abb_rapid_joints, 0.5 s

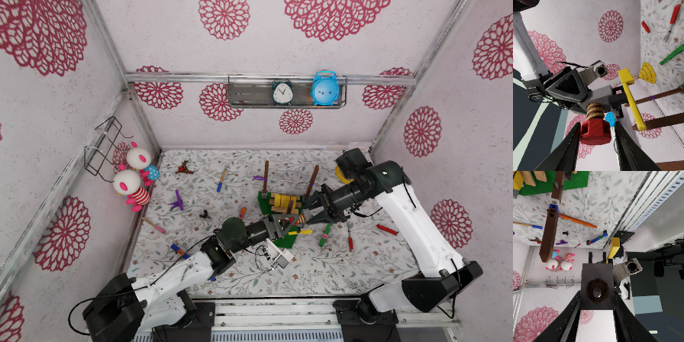R joints 21 88 100 -89 -49 110, 209 -82 313, -13 75 -65, -99 -16 1, 39. L joints -51 70 36 38 18 111, 207 -37 302, 36 -93 7, 41 9 -91, 47. Camera -93 83 909, 62 -3 -79, -2 -100 2
T_ROB_R: MoveAbsJ [21.5,88.2,100.1,-89.0,-49.0,109.8], vmax, fine, tool0;
T_ROB_R: g_MoveTo 38.6;
T_ROB_L: MoveAbsJ [-51.2,69.8,35.7,38.2,17.6,110.9], vmax, fine, tool0;
T_ROB_L: g_MoveTo 46.5;

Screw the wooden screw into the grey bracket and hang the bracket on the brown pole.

T_ROB_R: MoveAbsJ [21.3,88.0,100.0,-89.0,-47.8,110.1], vmax, fine, tool0;
T_ROB_R: g_MoveTo 0.0;
T_ROB_L: MoveAbsJ [-52.0,68.1,38.4,24.0,16.1,86.2], vmax, fine, tool0;
T_ROB_L: g_MoveTo 47.8;
